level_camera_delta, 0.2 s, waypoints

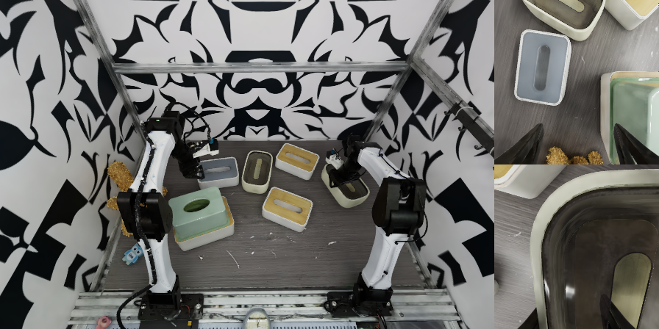R 381 806 552, -5 99 13, 94 0 34, 50. L -171 673 526, 34 93 13, 32 2 -95, 77. Camera 886, 1 78 63, 100 -1 0

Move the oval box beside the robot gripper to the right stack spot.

R477481432507520500482 L520576543504510512501
